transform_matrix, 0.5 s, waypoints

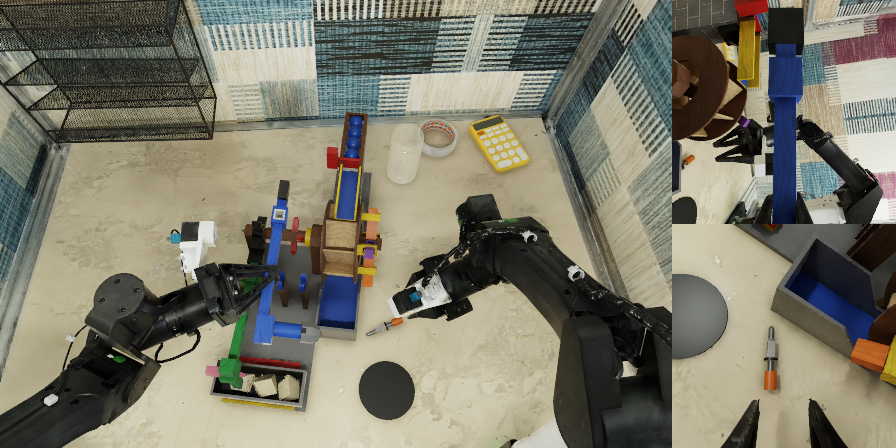R 276 -179 75, -6 62 -78, 92 34 19, 35. L 275 39 235, 37 -93 -2, -13 -8 99, 14. Camera 19 -46 827, 49 -2 -87, -5 -100 -1
right matrix: -0.386 0.920 -0.063 0.276 0.710 0.340 0.617 -0.179 0.589 0.194 -0.785 0.075; gripper: 0.035
left matrix: 0.918 -0.133 0.373 0.275 0.365 -0.076 -0.928 0.039 0.151 0.988 -0.021 0.235; gripper: 0.014

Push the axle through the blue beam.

right matrix: -0.306 0.938 -0.162 0.273 0.732 0.341 0.590 -0.179 0.609 0.062 -0.791 0.057
left matrix: 0.913 -0.133 0.385 0.276 0.378 -0.078 -0.923 0.041 0.152 0.988 -0.021 0.235; gripper: 0.000
